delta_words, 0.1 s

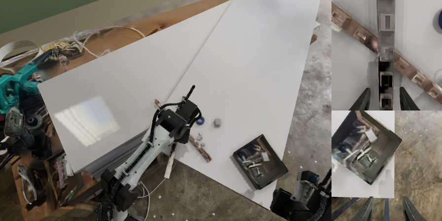R 370 644 59, 24 85 47, 88 1 -47, 42. L 44 730 304, 7 96 26, 98 -1 -22, 41. Camera 970, 0 86 50, 100 0 0

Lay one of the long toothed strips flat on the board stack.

R right 0 tipaway 0 open 1 L right 1 down 1 away 5 tipaway 2
